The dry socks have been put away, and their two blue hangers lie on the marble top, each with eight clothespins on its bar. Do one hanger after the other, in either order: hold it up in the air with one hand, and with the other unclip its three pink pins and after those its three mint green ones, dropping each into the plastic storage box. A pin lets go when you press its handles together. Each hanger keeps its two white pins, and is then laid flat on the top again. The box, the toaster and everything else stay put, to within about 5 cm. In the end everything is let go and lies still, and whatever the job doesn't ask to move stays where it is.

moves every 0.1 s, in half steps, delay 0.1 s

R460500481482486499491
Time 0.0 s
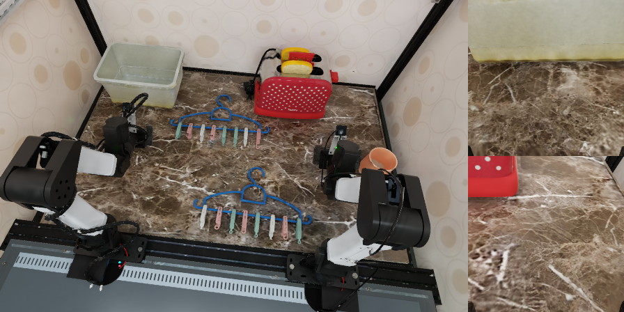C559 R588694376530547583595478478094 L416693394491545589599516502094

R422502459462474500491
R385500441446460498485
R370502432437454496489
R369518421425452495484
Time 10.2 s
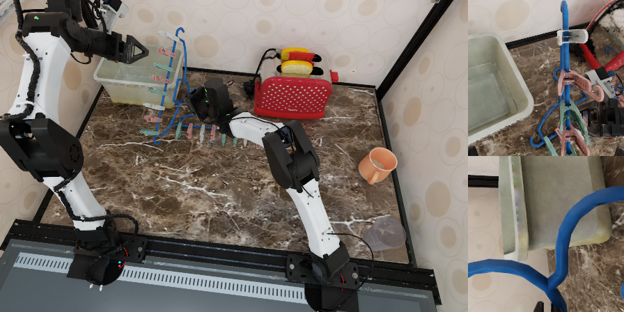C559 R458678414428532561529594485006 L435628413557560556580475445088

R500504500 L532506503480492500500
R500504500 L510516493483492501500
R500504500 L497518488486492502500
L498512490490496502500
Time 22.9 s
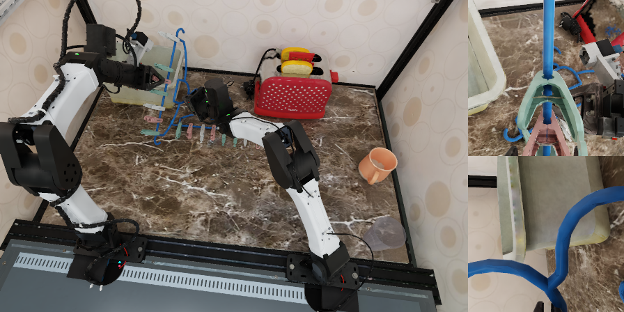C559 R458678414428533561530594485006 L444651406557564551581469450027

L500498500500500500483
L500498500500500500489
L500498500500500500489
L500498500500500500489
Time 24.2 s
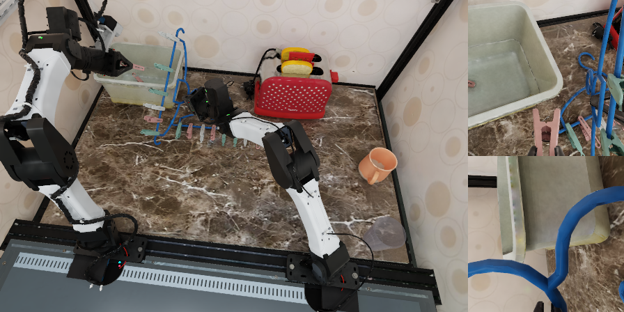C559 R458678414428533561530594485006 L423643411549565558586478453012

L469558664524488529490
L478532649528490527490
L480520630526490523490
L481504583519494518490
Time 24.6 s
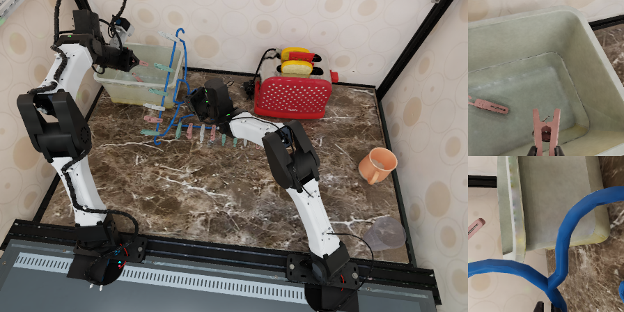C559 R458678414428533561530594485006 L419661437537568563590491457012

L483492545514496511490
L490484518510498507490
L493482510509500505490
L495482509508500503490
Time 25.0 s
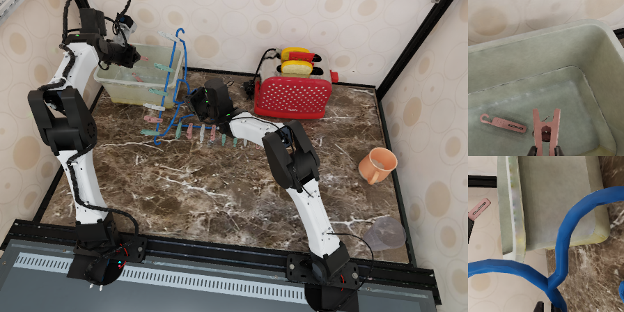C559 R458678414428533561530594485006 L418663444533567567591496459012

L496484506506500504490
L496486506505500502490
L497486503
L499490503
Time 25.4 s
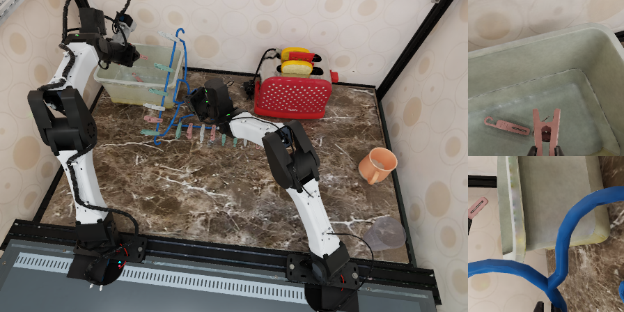C559 R458678414428533561530594485006 L417662445532566568591498459012

L498494501
L498496501
L497496499
hold
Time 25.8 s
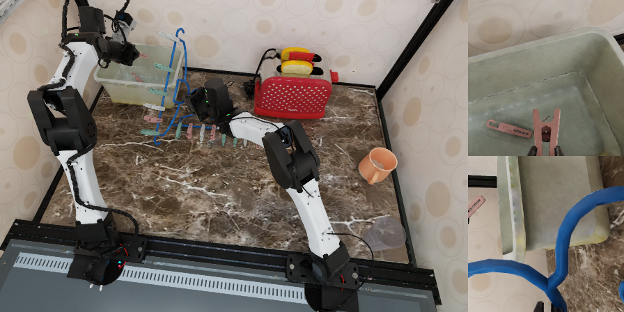C559 R458678414428533561530594485006 L417661446532565569591499459012

hold
hold
L501498497500500500540
L501496497500500500540
L499494470497502497540
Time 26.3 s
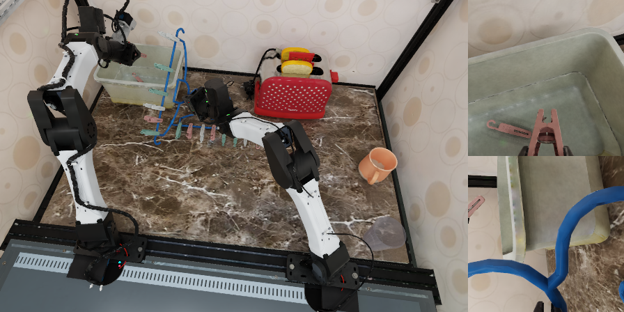C559 R458678414428533561530594485006 L417661446532565569591499459036

L498492442495504494535
L496490405491508489528
L494474386493510485512
L489466371494510481500
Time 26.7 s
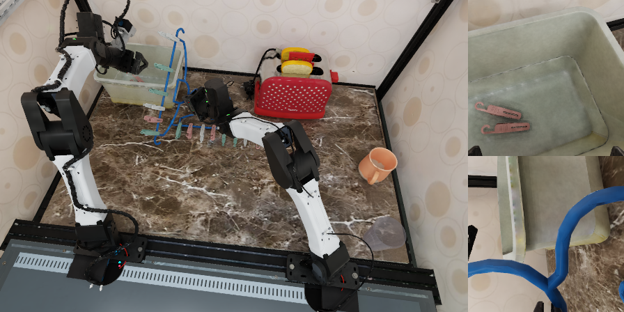C559 R458678414428533561530594485006 L417662437534568565590495457083

L492470358493512479500
L498480342489516476500
L502488332484518474500
L510494324481518473500
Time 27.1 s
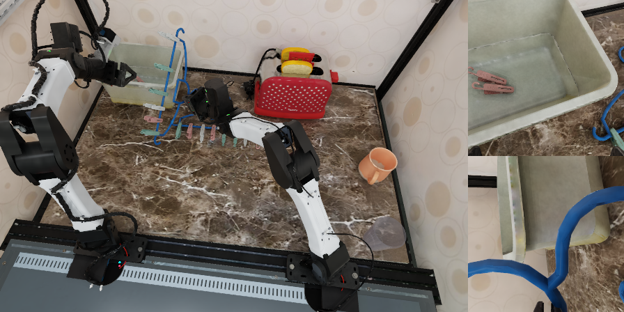C559 R458678414428533561530594485006 L414656416542566563588487455083

L519498320480518472500
L557516331482518475500
L590528345484516479500
L604538380487512482500
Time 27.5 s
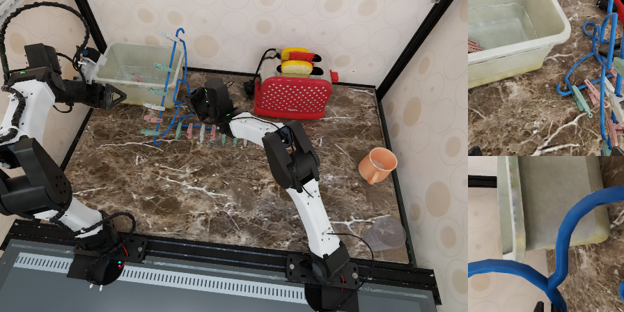C559 R458678414428533561530594485006 L413654394549565558585478452083

L602536411489508485500
L564524453492502488500
L528516480494498492500
L505512496494494496500
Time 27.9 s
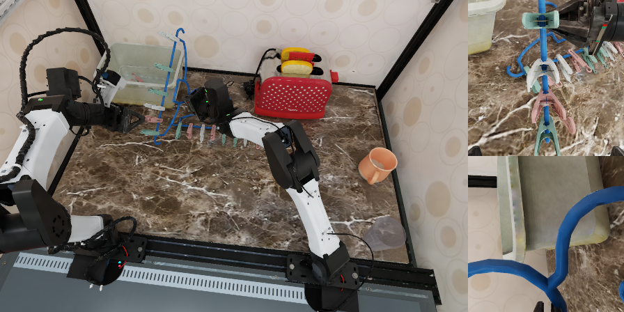C559 R458678414428533561530594485006 L429658377557564552580472446083

L500514496494494496500
L501516493492496497500
L500516491492496497500
L502514490493498499500
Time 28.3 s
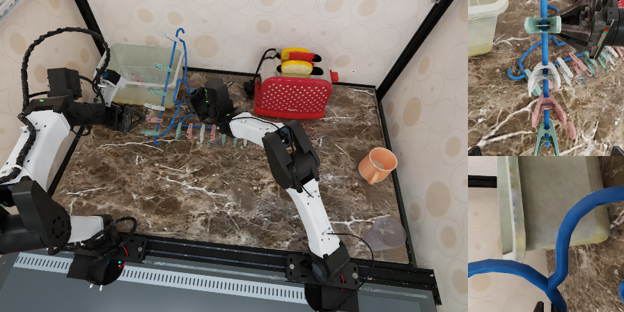C559 R458678414428533561530594485006 L429659378557563553580471448083

L501510493
L500504496
L500502496
L500500496
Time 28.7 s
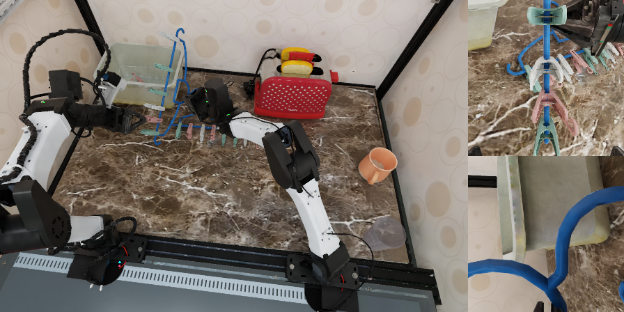C559 R458678414428533561530594485006 L429660377556564552581470449083

L501500497
hold
hold
hold
hold
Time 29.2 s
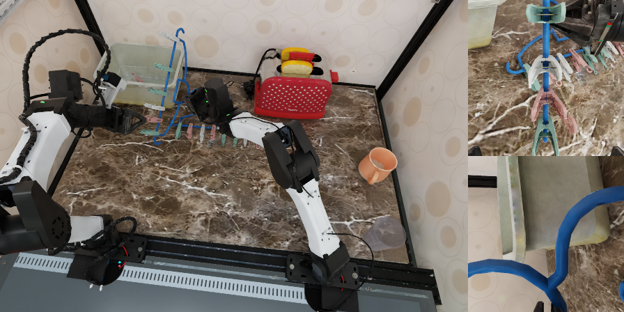C559 R458678414428533561530594485006 L429660377556564552581470449083

hold
L515518513
L529538524
L538552535
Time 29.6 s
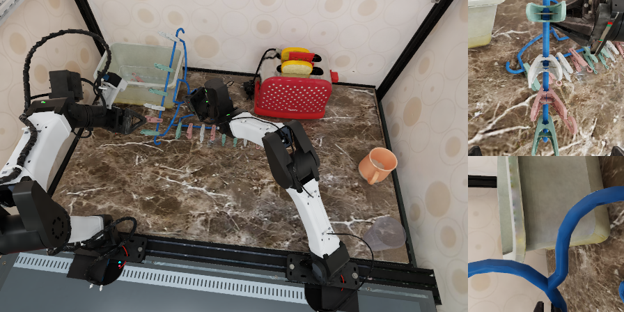C559 R458678414428533561530594485006 L430661377556565551581470449083

L537556542
L526542543
L517526538506496499500
L510510531508496498500
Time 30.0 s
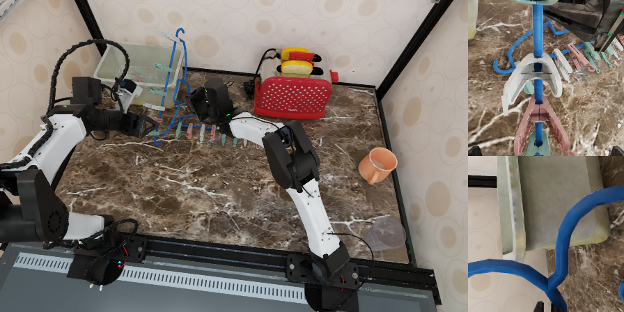C559 R458678414428533561530594485006 L436669380557566549580468449083

L505506524506498499500
L503506516504498500471
L503508512503500501471
L502508510502500499484
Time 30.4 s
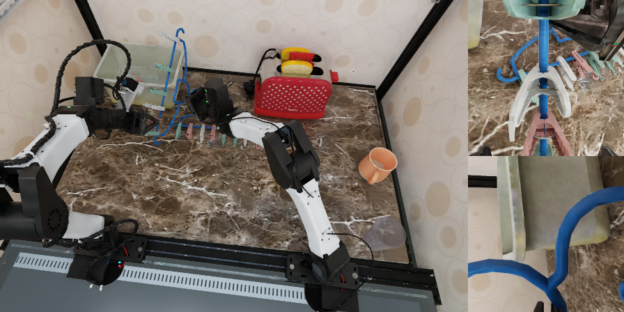C559 R458678414428533561530594485006 L437669382556565551581469450063

L503508507
L502508505
L502504504
L502500504502500499460
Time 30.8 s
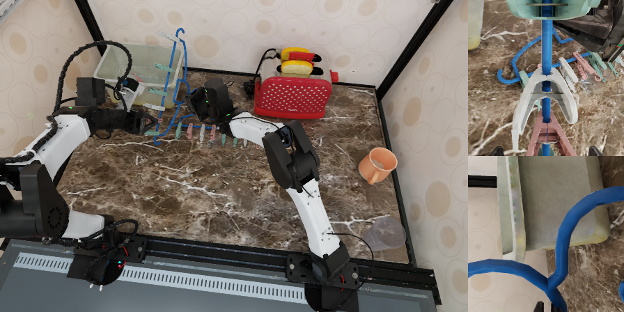C559 R458678414428533561530594485006 L437671383556564552581470450055

L501498502500500500460
L502500499500500500464
L501500497500500500483
L501500497500500500489
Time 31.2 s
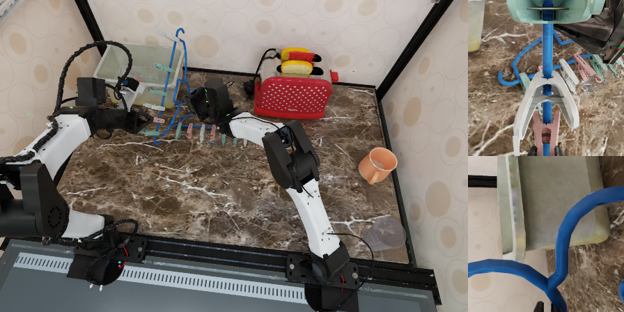C559 R458678414428533561530594485006 L437670383556564552581470449012

L499500498500500500489
L500498500500500500489
L479470483
L456442467
L424422464503500501490
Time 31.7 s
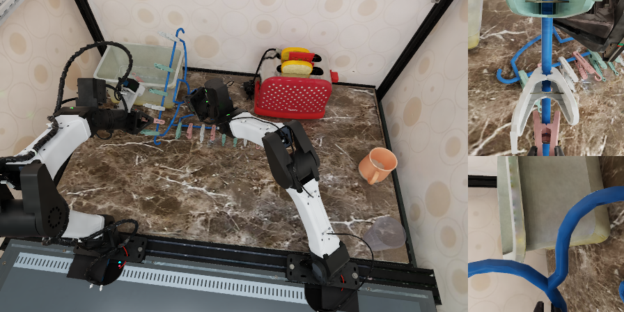C559 R458678414428533561530594485006 L436671382556565551581469450012

L402406472508502503490
L404422522510504508490
L420446565508504512490
L459444602506504513490
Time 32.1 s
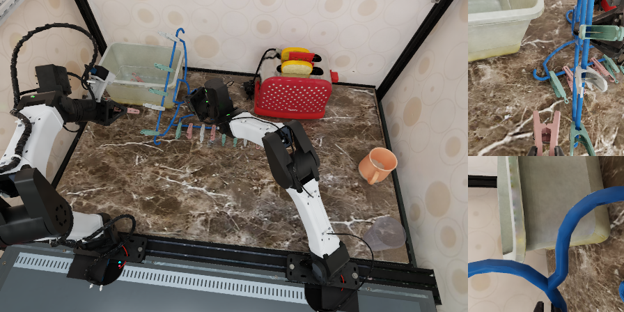C559 R458678414428533561530594485006 L421659382551564558585474454012

L483428618506502513490
L497418622509498516490
L506422623509494516490
L504472628505490515490
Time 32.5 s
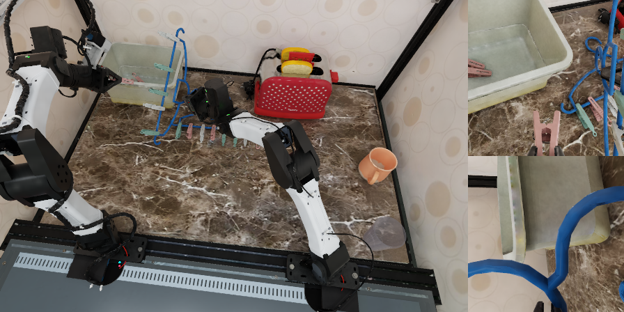C559 R458678414428533561530594485006 L416647405547564561585484451012

L500512639502486514490
L496558645500484515490
L494580650506484517490
L490574637510486517490
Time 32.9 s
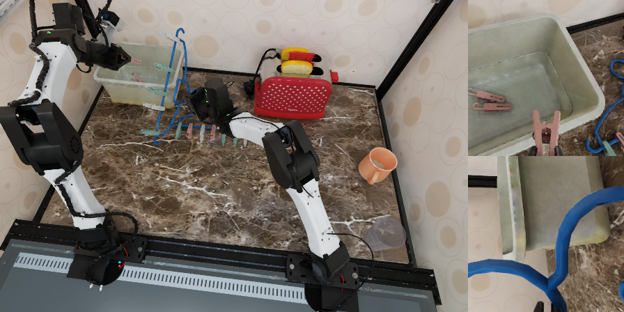C559 R458678414428533561530594485006 L418648424542566563588489453012

L489556624516488515490
L488516585516490510490
L488488550516492506490
L490472527513494505490
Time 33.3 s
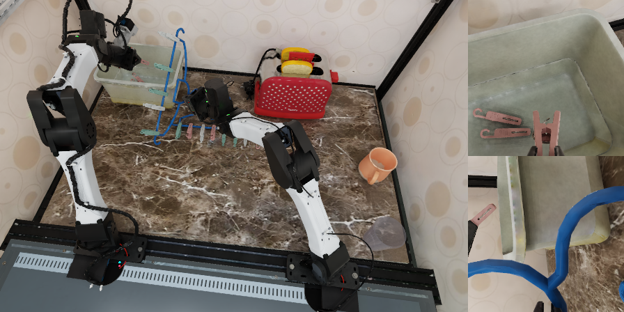C559 R458678414428533561530594485006 L418664442535569564590495457012

L493468519512496503490
L493472514510498502490
L495472513510498502490
L496476511507498501490
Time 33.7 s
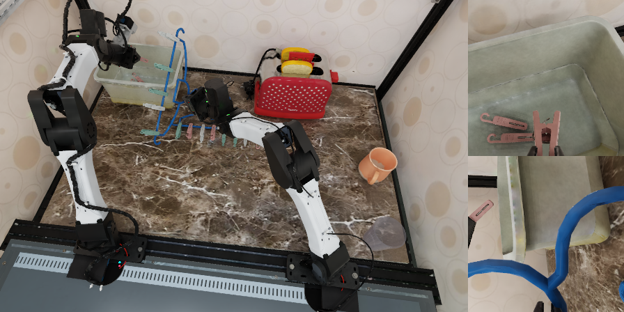C559 R458678414428533561530594485006 L417663444532567567591498458012

L498486505
L498496501
hold
hold
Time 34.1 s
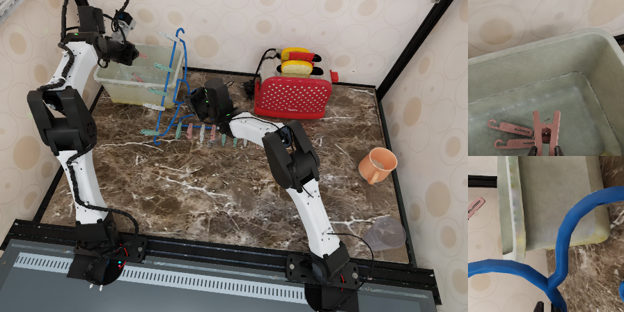C559 R458678414428533561530594485006 L417660445532565569591499459012

L499500498500500500540
L501498497500500500540
L505470472495504494540
L510444445490508487535
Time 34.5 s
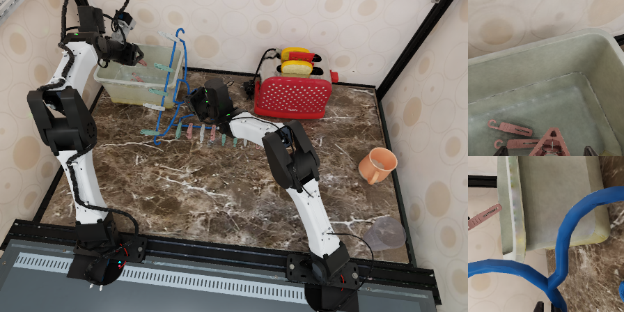C559 R458678414428533561530594485006 L417660445532565569591499459052

L517408411484514479528
L522372384483518473512
L523354367483518468500
L524358355480518465500
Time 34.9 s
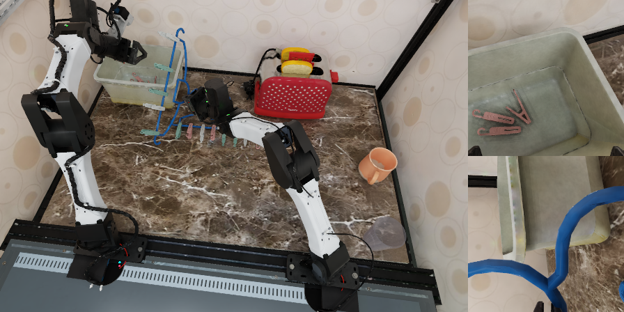C559 R458678414428533561530594485006 L420653439539567564589491455083

L545400354477518469500
L568440359474518472500
L582486377475514479500
L587512401480510485500
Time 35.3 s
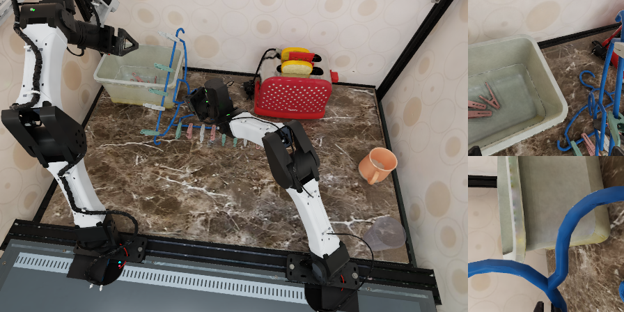C559 R458678414428533561530594485006 L424632419551564558584478450083

L582522425486506489500
L569518449495502494500
L536506473
L512496488
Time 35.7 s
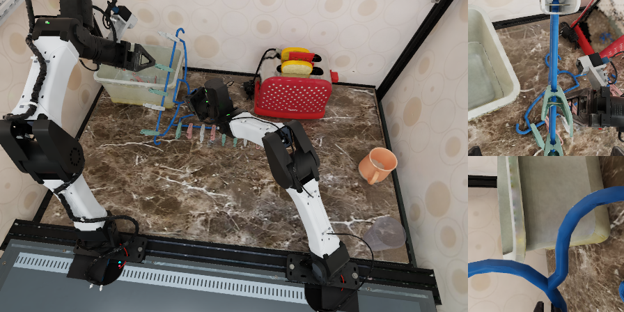C559 R458678414428533561530594485006 L437635408557566550580470449083

L498492496
L498496495
L496500491
L495500489
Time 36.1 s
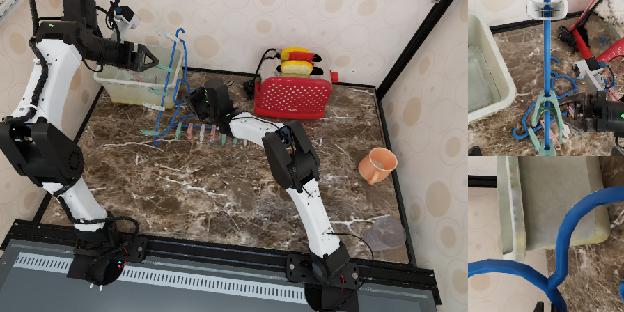C559 R458678414428533561530594485006 L439635408556564552581470449083

L498500490
L498498492
L500500496
hold
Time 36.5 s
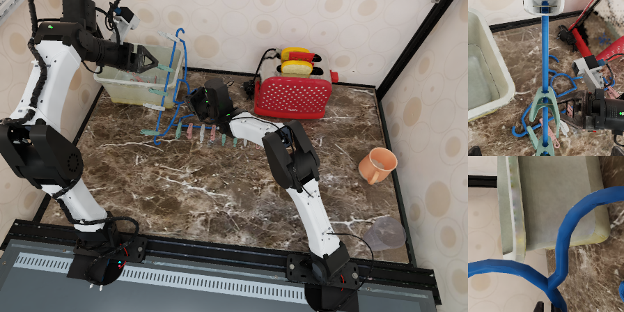C559 R458678414428533561530594485006 L439635406556564552581470449083

hold
hold
L511520510
L525538521
L535550533
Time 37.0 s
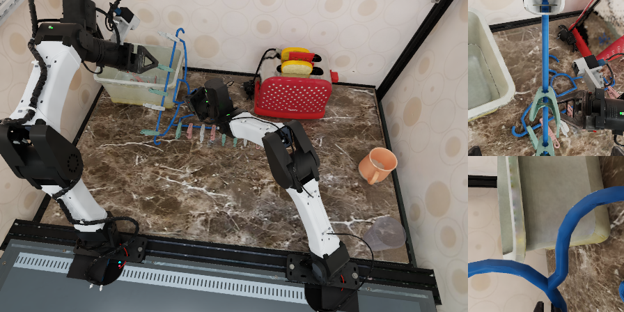C559 R458678414428533561530594485006 L439635406556564552581470449083

L542550540
L534540541
L523538540
L510534533
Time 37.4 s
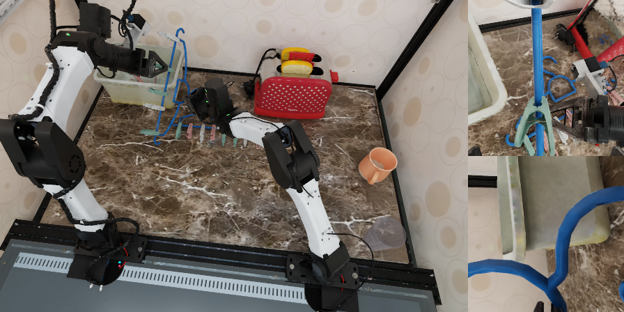C559 R458678414428533561530594485006 L444641409557564551580470448083

L506528523
L506522517497498499471
L505522515497500499471
L507522515497500499483
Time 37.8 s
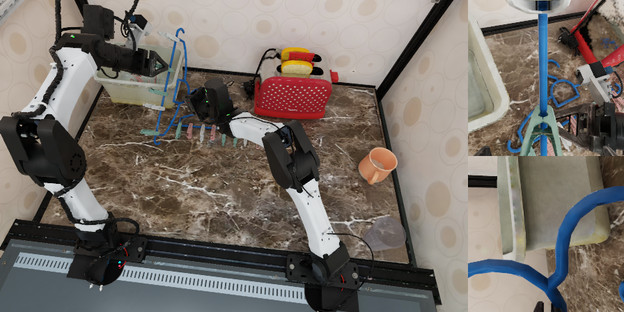C559 R458678414428533561530594485006 L445642411556564553581471449071

L506522513
L507520510
L505514506
L502506504498500501460
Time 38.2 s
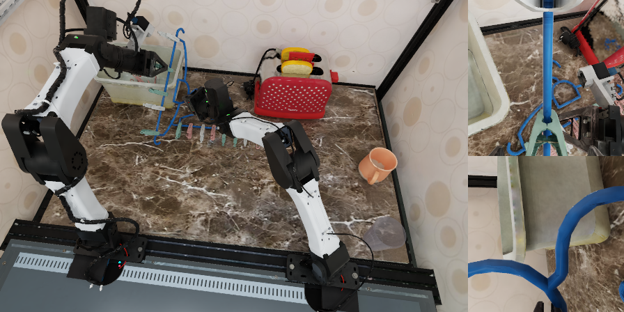C559 R458678414428533561530594485006 L445645412557564552581470449054

L500500500500500500460
L498498501500500500464
L498498501500500500481
L498498501500500500486
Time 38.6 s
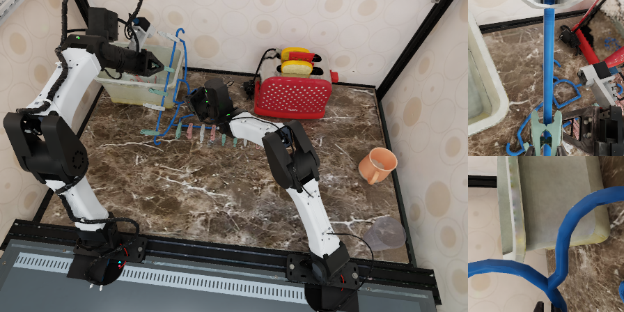C559 R458678414428533561530594485006 L446645413557564552581469450015

L498498501500500500486
L500498500500500500486
L479472483
L459446468
L432426461503500503490
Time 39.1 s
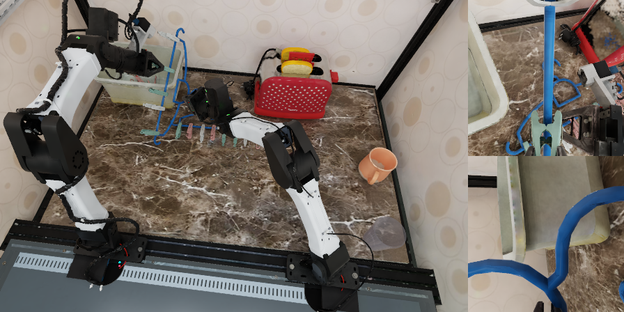C559 R458678414428533561530594485006 L445645412556565551581469450015

L405412460506500504490
L398454498511498510490
L401500534514498516490
L430558578512498521490
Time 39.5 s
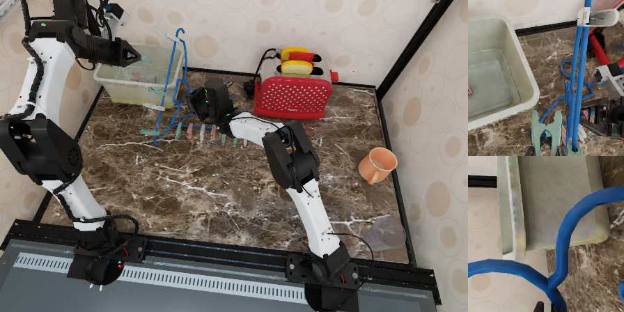C559 R458678414428533561530594485006 L431636412552564556584473453015

L450592613511496524490
L462594634517492527490
L464578642524490529490
L469550635530490528490
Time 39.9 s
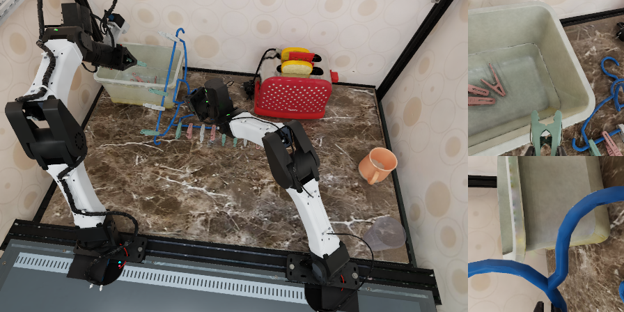C559 R458678414428533561530594485006 L422651425544569557588480456015

L478532625531492525490
L485506582525496517490
L489486549520498511490
L493474523515500509490
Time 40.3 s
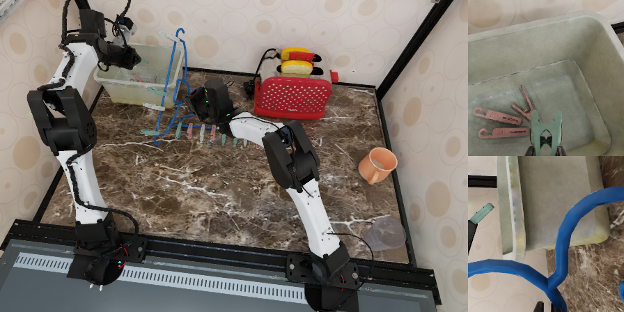C559 R458678414428533561530594485006 L418664443534569565591494459015

L496468515513500505490
L498474510511500504490
L499476507508500503490
L499480507508502503490
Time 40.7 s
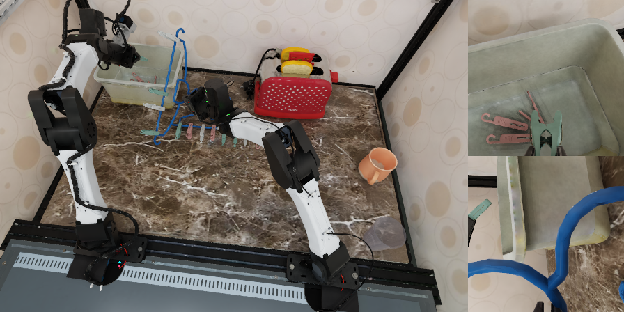C559 R458678414428533561530594485006 L417663445532567567591497459015

L502482504505502502490
L501488502
L502494499
L501496497
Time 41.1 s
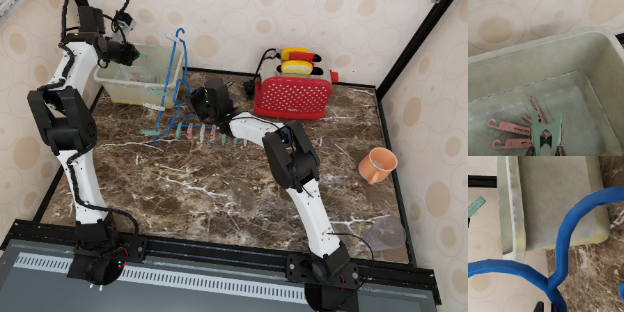C559 R458678414428533561530594485006 L417661446532565569591499459015

hold
hold
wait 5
L501498497500500500540
L502496499500500500540
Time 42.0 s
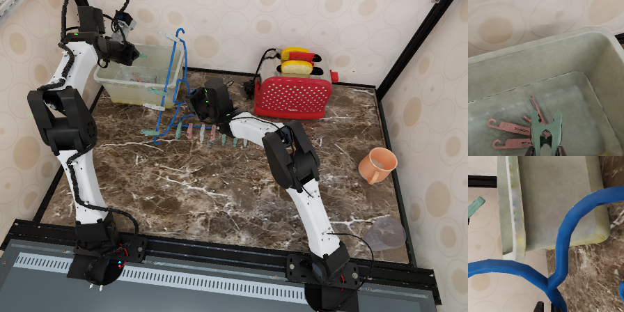C559 R458678414428533561530594485006 L417661446532566569591499459019

L502478457495504494540
L502460413491508484532
L503438362485512476526
L503418334484516470511
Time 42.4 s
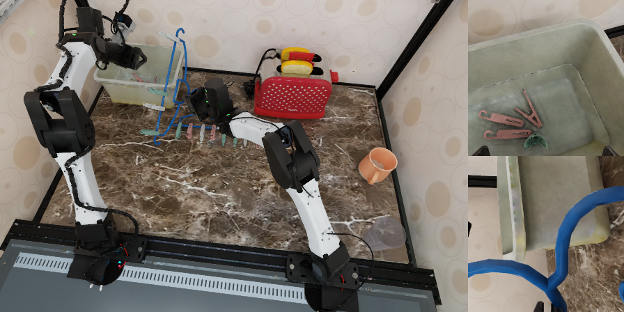C559 R458678414428533561530594485006 L418659439535567565590495457078

L501418324483516468500
L509434318478518466500
L547480329475518470500
L580512343475516474500
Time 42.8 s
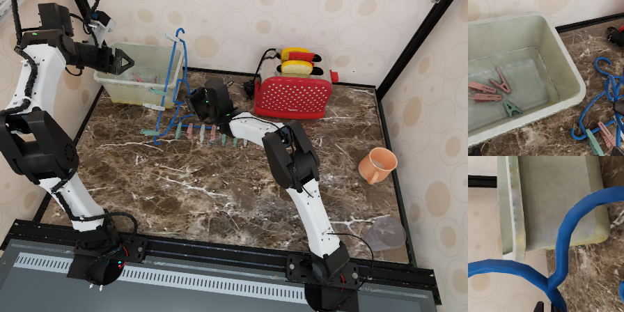C559 R458678414428533561530594485006 L417642414547564561586482452083

L597538376481512482500
L602540410488508488500
L566528457494502492500
L524518489498496495500
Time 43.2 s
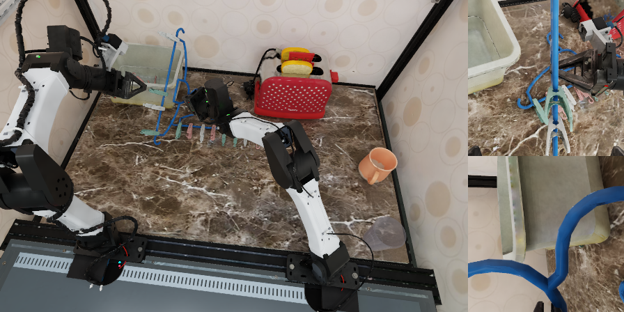C559 R458678414428533561530594485006 L431645394556565551580472447083

L496512511498492496500
L491516509497492499500
L491518504496494500500
L491520504496494500500
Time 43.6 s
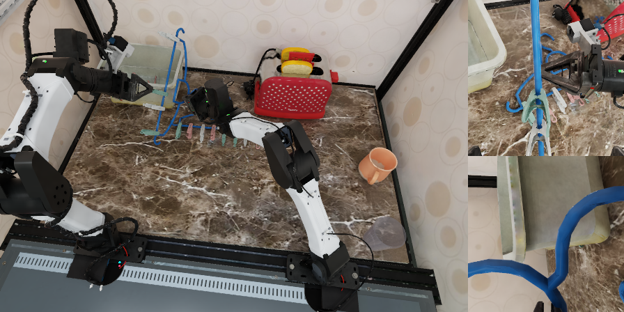C559 R458678414428533561530594485006 L435644392558563551579471446084

L492516502496496500500
L493510503
L495504502
L498504501
